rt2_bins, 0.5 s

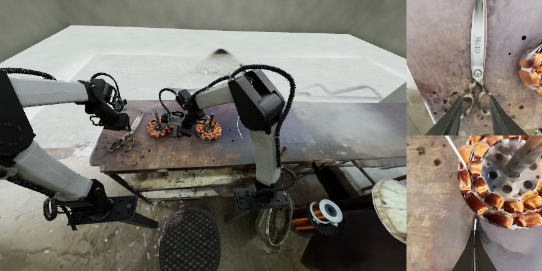R 308 39 16, -4 49 -87, 100 0 -5, 1. L 328 291 57, 22 -6 -97, -14 -99 3, 46. Camera -110 -32 549, 61 -8 -79, -8 -100 4

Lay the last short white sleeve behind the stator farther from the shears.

0 127 128 126 126 128 128 255 128 128 128 128 128 128 131
